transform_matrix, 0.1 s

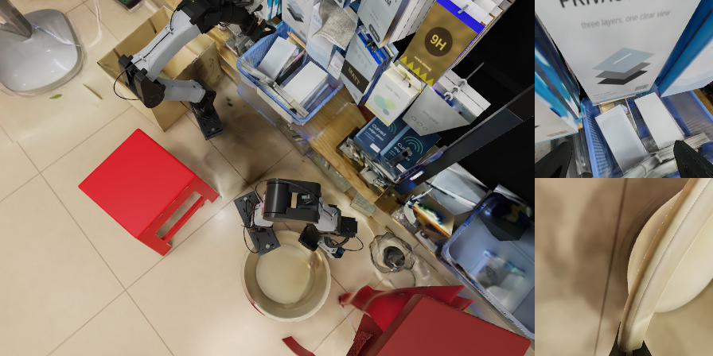R 133 -355 105, -25 -10 -96, -84 -48 27, 5. L 275 276 455, 82 -1 -57, 0 -100 2, 92. Camera -43 -405 1304, 12 25 -96, 90 -43 0
right matrix: 0.487 -0.836 -0.252 0.133 -0.873 -0.479 -0.099 -0.355 -0.038 0.268 -0.963 0.105; gripper: 0.005
left matrix: 0.573 0.002 0.819 0.275 0.020 -1.000 -0.011 0.276 0.819 0.023 -0.573 0.455; gripper: 0.092

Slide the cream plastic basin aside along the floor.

right matrix: 0.299 -0.916 -0.268 0.107 -0.954 -0.291 -0.070 -0.384 -0.014 0.277 -0.961 0.109; gripper: 0.000
